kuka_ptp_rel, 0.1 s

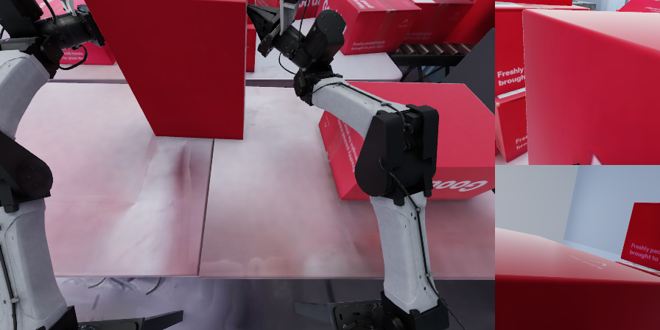R joints 13 142 124 45 -39 2, 622 -52 357, 53 77 35, 74 -62 25, 0. L joints 9 145 144 -2 53 -4, 671 273 325, 72 -70 -3, -69 -71 11, 0. Camera 69 -4 555, 54 -6 -84, -6 -100 3

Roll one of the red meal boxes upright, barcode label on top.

R: PTP_REL {A1 0.08, A2 -0.18, A3 -0.09, A4 0.30, A5 -0.07, A6 -0.04}
L: PTP_REL {A1 -0.03, A2 -0.02, A3 -0.20, A4 0.22, A5 0.21, A6 -0.05}
